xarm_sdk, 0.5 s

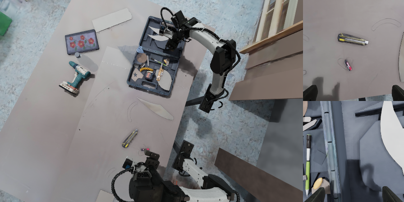R 441 -417 102, 39 13 -91, 8 -99 -10, 75. L 280 278 316, 47 0 -88, -1 -100 0, 94. Camera 337 56 938, 4 -8 -100, -90 -45 0
right.set_servo_cartesian([441.3, -417.0, 102.4, -173.5, -23.2, 2.0])
right.set_gripper_position(676)
left.set_servo_cartesian([279.6, 278.0, 316.2, -179.8, -28.1, -0.4])
left.set_gripper_position(850)

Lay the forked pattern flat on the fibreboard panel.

right.set_servo_cartesian([429.4, -479.5, 106.2, -176.9, -23.7, 3.5])
right.set_gripper_position(669)
left.set_servo_cartesian([279.6, 277.9, 316.4, -179.9, -28.1, -0.5])
